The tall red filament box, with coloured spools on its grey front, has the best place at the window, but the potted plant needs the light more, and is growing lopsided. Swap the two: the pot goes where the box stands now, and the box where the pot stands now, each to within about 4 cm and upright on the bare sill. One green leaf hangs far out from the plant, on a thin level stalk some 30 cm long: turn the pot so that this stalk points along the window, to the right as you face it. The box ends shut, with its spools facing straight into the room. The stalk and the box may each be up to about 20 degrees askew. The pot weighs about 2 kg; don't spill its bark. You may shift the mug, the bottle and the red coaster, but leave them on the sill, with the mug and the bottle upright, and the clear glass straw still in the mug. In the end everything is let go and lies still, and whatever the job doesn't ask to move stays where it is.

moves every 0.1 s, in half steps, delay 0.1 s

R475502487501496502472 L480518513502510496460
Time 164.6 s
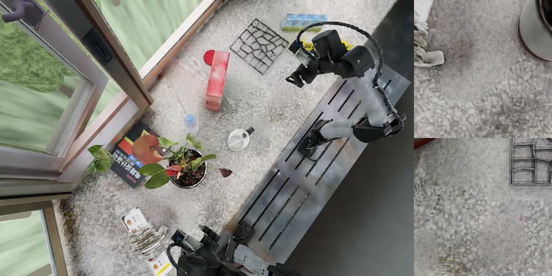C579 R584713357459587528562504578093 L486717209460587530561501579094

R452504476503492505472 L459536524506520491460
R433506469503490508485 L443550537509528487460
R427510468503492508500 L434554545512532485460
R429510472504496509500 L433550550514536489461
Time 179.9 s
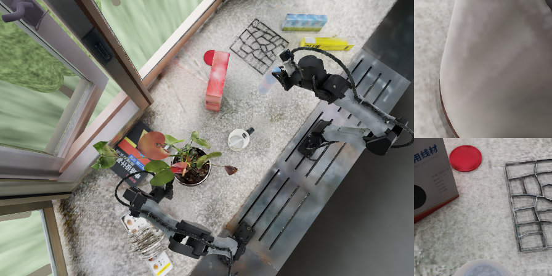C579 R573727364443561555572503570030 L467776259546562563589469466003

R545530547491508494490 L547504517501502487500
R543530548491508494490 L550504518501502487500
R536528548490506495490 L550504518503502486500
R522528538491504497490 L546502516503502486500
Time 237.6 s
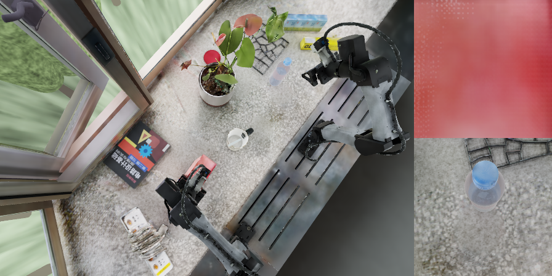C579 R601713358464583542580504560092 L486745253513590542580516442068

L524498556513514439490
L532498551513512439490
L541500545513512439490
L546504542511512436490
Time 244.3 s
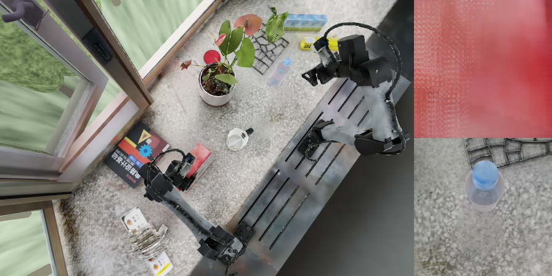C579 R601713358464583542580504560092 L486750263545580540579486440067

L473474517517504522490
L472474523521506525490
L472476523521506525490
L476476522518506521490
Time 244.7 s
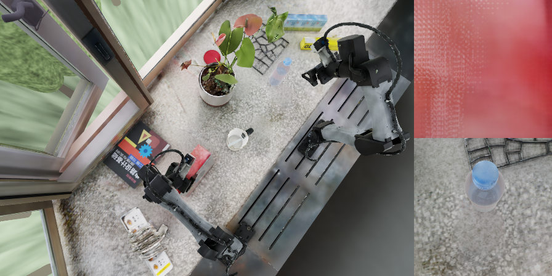C579 R601713358464583542580504560092 L485750263544580541579488440067

L480478517516504518490
L487480513513502513490
L494484509508502509490
L498488504506500506490
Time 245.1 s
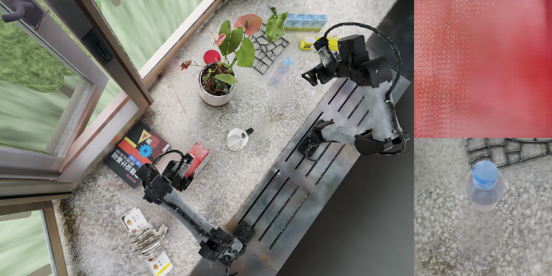C579 R601713358464583542580504560092 L483748265539581545578497438067

L499494503
hold
hold
L499504503
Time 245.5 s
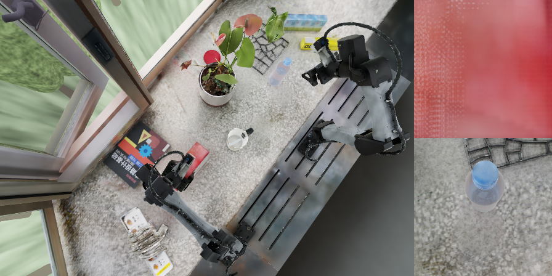C579 R601713358464583542580504560092 L482747265538581546578499438067

L501504502
L501504502
L503504501
L503504501
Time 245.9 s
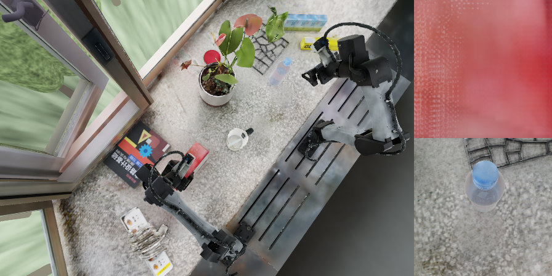C579 R601713358464583542580504560092 L482747265537581546578500438067

L504504500
L503504498
L505512497
L505516497
L506514498
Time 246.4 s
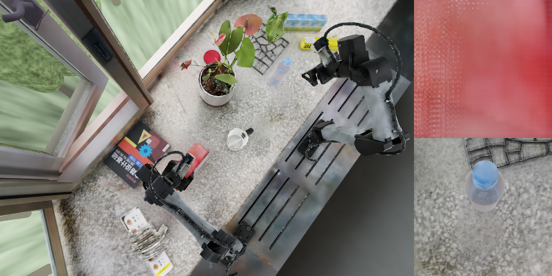C579 R601713358464583542580504560092 L483748265538581546578499438067

L504512500
L501510502
L500506500
L498508501
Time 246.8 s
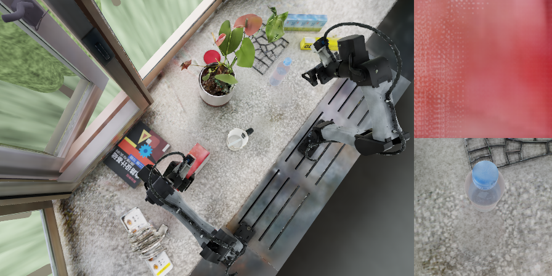C579 R601713358464583542580504560092 L483751265538581546578498438067

L498510501
L499510503
L499510503
L499510503
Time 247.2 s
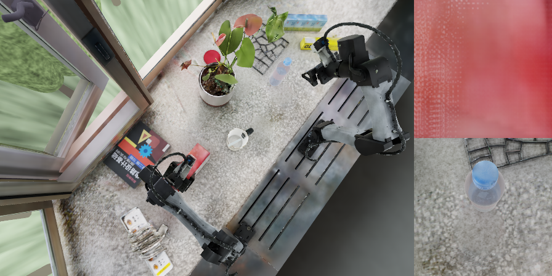C579 R601713358464583542580504560092 L483751264537581546579499438067

L498510504
L498510504
L498510504
L497510502
L498510501
L498510501
L500508500
L498508501
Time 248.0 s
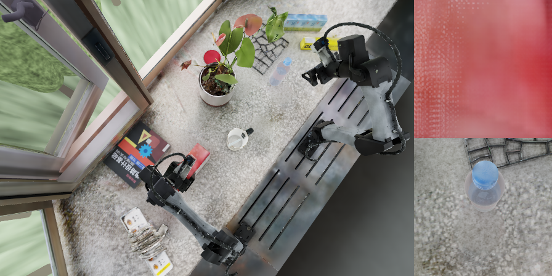C579 R601713358464583542580504560092 L483751264537580547579499438067

L498508501
L498508501
L497508499
L497508499
L498508501
L500508500
L498506501
L497506499
L497506499
L497506499497500499527
L500506500497502499527
L499506498497500499524
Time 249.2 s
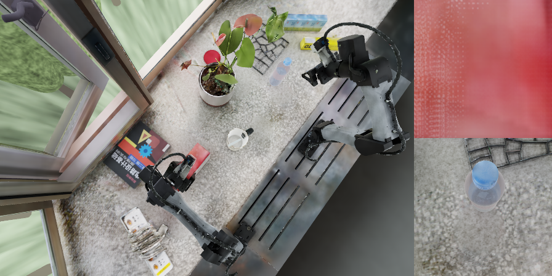C579 R601713358464583542580504560092 L484749266539577550579501438092

L496520486488500503500
L494508483486498504500
L496492483487496506500
L496472486488494508500
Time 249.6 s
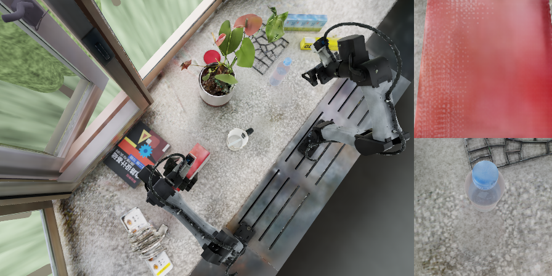C579 R601713358464583542580504560092 L484747267539576552579502438093

L499458487489490509500
L504438476491482508500
L509424466491476508500
L512430438490464506500
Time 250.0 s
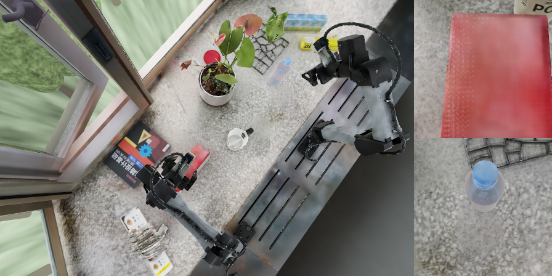C579 R601713358464583542580504560092 L483739268534576555582505443093

L508446416488454503500
L505478423486460500500
L493498419483454496500
L492508417482452495500
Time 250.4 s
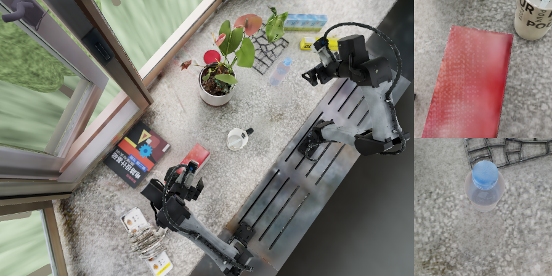C579 R601713358464583542580504560092 L487728259524575562590506457093

L490514428483458496500
L490500428486458500500
L490498433487460501500
L489504431486460500500
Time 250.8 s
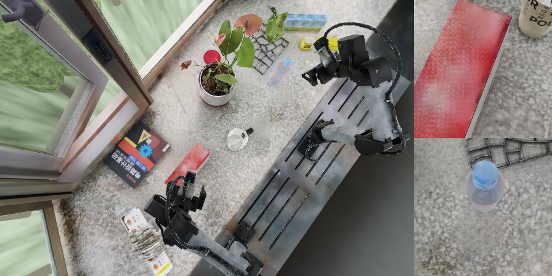C579 R601713358464583542580504560092 L488726250516575564597501475093

L489510445486468500500
L490512452486472500500
L491516456485474498500
L491518453485474498500
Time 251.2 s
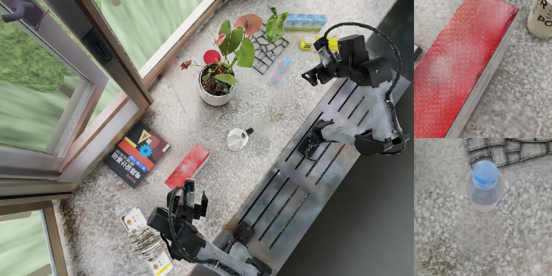C579 R601713358464583542580504560092 L487724245509575565599500487093

L492514455486476500500
L495516458486478500500
L493516459485480498500
L494520461485482498500
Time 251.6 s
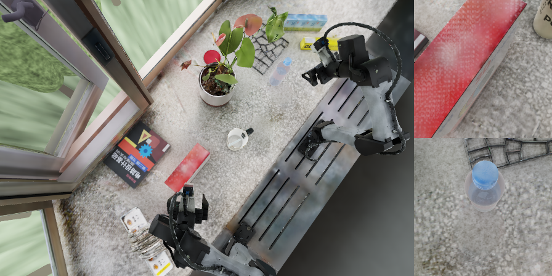C579 R601713358464583542580504560092 L487722241504575566600500494093

L493520459485482498500
L493520464485484498500
L495520470486486500500
L495522474486488500500
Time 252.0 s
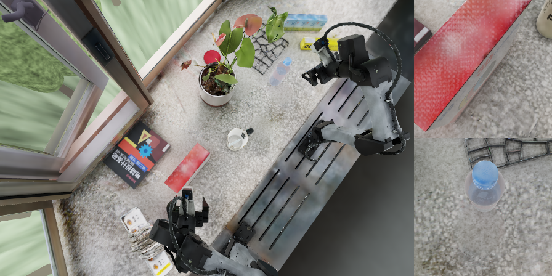C579 R601713358464583542580504560092 L487722239502575566600499498093

L495522477486490500500
L493522478486490500500
L493522478486492500500
L493518481487492501500
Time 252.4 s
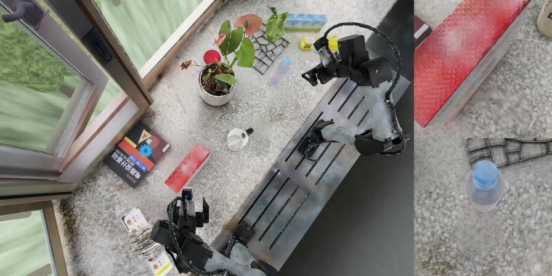C579 R601713358464583542580504560092 L487723238501577564600498500093

L495512484491494501500
L496506491494496502500
L498504494
hold
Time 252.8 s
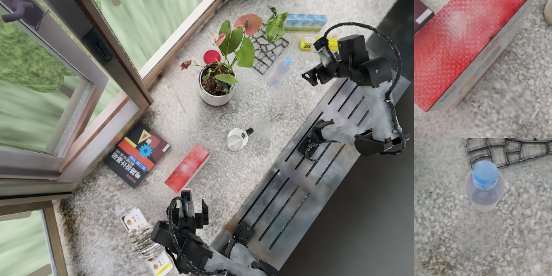C579 R601713358464583542580504560092 L486725236499579561600499503093

hold
hold
hold
hold
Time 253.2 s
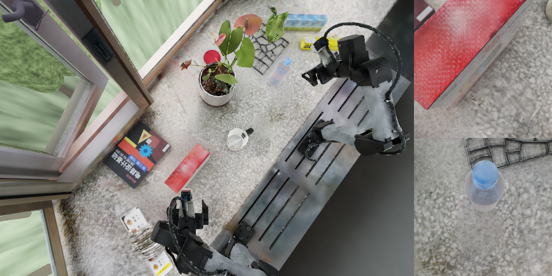C579 R601713358464583542580504560092 L486725236499580560600499503093

hold
hold
hold
hold
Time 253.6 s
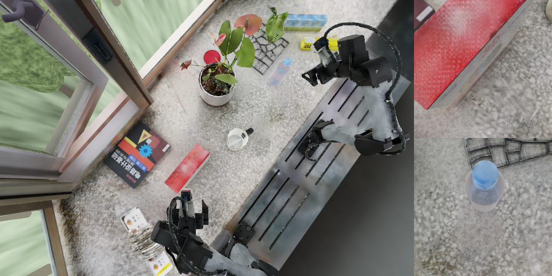C579 R601713358464583542580504560092 L486725236499580560600499503093

hold
hold
hold
hold
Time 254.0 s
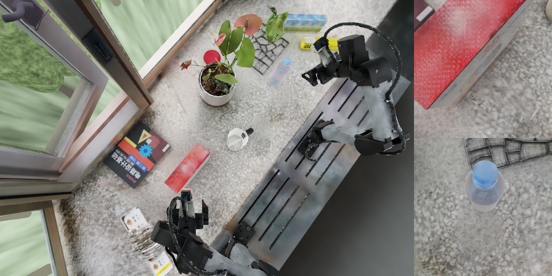C579 R601713358464583542580504560092 L486725236499580560600499503093

hold
hold
hold
hold
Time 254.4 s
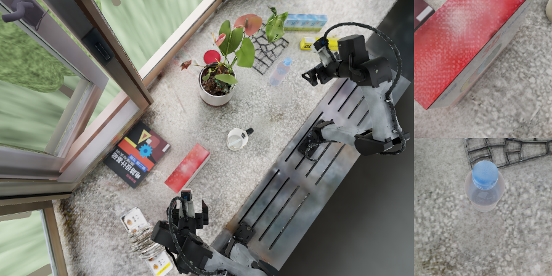C579 R601713358464583542580504560092 L486725236499580560600499503093

done
